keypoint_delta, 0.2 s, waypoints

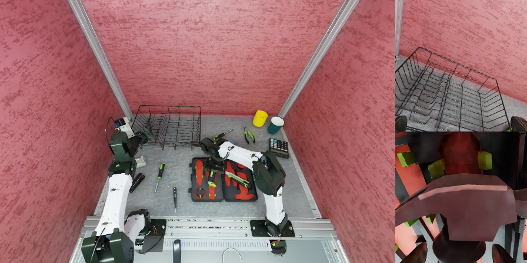R 95 853 386, -2 100 -5, 98 1 -19, 64. L -269 586 483, 5 21 98, 90 -43 5, 99. Camera 898, 1 78 62, 100 -1 0

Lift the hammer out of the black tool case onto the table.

R503494498499498498490502501 L500500500
